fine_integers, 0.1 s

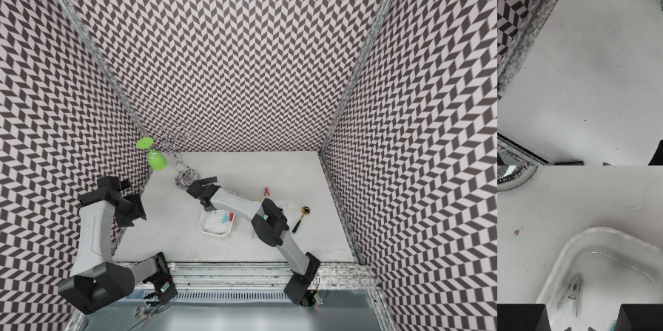R 281 100 80, 50 13 -86, 24 -97 -1, 16. L 173 388 176, 26 15 -95, 51 -86 0, 48. Camera -113 -88 881, 64 2 -77, 0 -100 -2
28114,9976,8041,-29361,-3516,-8153,1597,17328,38789,17580,-29227,-7929,-4450,4837

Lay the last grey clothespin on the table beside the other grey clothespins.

27810,10211,7675,-29413,-3682,-8085,1604,17302,38793,17561,-29236,-7908,-4432,4826
